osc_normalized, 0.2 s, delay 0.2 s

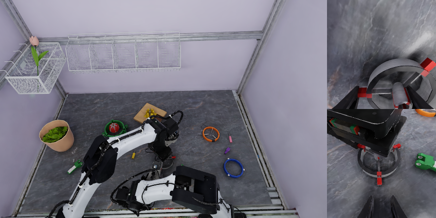R 191 -39 37, 73 -31 -61, -37 -93 2, 26. L 298 -52 23, 0 -6 -100, -75 -66 4, 68. Camera -106 -60 888, 63 -1 -78, -2 -100 -1

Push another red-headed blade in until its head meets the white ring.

[0.003, 0.000, -0.001, 0.000, 0.000, 0.000, 0.43, 0.000, 0.000, 0.000, 0.000, 0.000, 0.000, -0.32]
